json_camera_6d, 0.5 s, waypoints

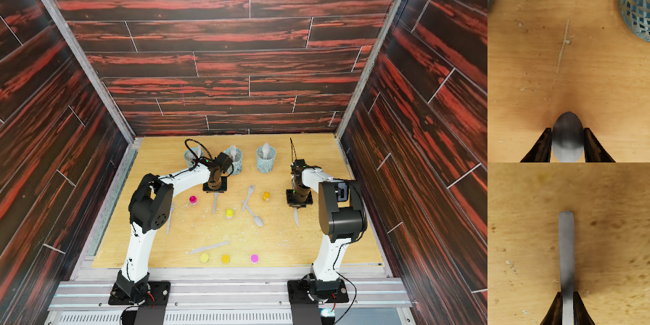R 227 192 951, 1 62 78, 100 1 -2, 11. L -126 122 1005, -4 38 93, 100 0 4, 31. Camera 881, -1 -62 -78
{"right": {"position": [0.227, 0.192, 0.951], "rotation": [0.023, -0.782, 0.623, 1.000, 0.010, -0.024], "gripper": 0.011}, "left": {"position": [-0.126, 0.122, 1.005], "rotation": [-0.019, -0.926, 0.376, 0.999, -0.003, 0.042], "gripper": 0.031}}

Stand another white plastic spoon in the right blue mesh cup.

{"right": {"position": [0.227, 0.196, 0.952], "rotation": [0.025, -0.776, 0.630, 1.000, 0.013, -0.023], "gripper": 0.006}, "left": {"position": [-0.121, 0.089, 0.977], "rotation": [-0.028, -0.940, 0.339, 1.000, -0.022, 0.021], "gripper": 0.026}}
